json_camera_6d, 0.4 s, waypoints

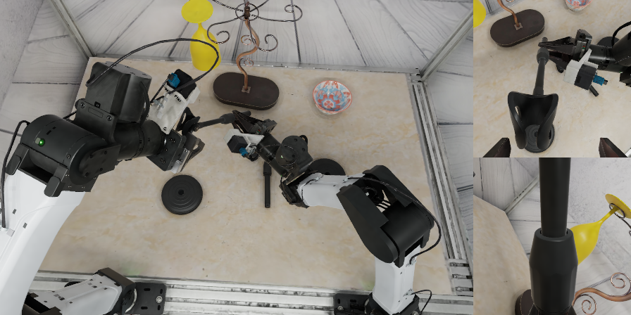R -2 -101 758, -70 -69 21, 53 -69 -49, 16. L -98 -41 561, 43 -10 90, 77 56 -31, 71. Camera 829, 1 -42 -91
{"right": {"position": [-0.002, -0.101, 0.758], "rotation": [-0.480, 0.235, -0.845, 0.531, -0.689, -0.493], "gripper": 0.016}, "left": {"position": [-0.098, -0.041, 0.561], "rotation": [0.466, -0.825, -0.319, 0.773, 0.555, -0.306], "gripper": 0.071}}

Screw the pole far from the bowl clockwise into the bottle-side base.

{"right": {"position": [-0.003, -0.101, 0.758], "rotation": [-0.481, 0.241, -0.843, 0.526, -0.689, -0.498], "gripper": 0.000}, "left": {"position": [-0.126, -0.032, 0.529], "rotation": [0.395, -0.875, -0.281, 0.827, 0.472, -0.306], "gripper": 0.072}}
